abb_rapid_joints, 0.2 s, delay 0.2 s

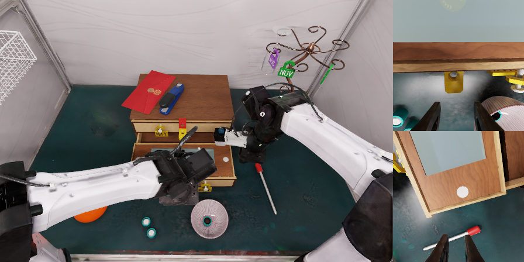R joints 21 98 82 -67 -7 -54, 308 -168 131, 8 16 -98, 97 -26 3, 19. L joints -58 100 70 -50 -8 -58, 206 20 72, 20 -7 -98, 0 -100 7, 39. Camera -20 -4 688, 61 -3 -79, 0 -100 3
T_ROB_R: MoveAbsJ [20.7,97.6,82.0,-67.1,-7.1,-53.6], vmax, fine, tool0;
T_ROB_R: g_MoveTo 19.1;
T_ROB_L: MoveAbsJ [-57.5,100.4,70.5,-49.7,-7.7,-57.7], vmax, fine, tool0;
T_ROB_L: g_MoveTo 39.5;

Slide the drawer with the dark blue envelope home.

T_ROB_R: MoveAbsJ [5.9,70.5,60.6,-45.9,-25.9,-35.3], vmax, fine, tool0;
T_ROB_R: g_MoveTo 20.0;
T_ROB_L: MoveAbsJ [-57.8,104.4,73.1,-49.8,-13.8,-58.3], vmax, fine, tool0;
T_ROB_L: g_MoveTo 39.9;
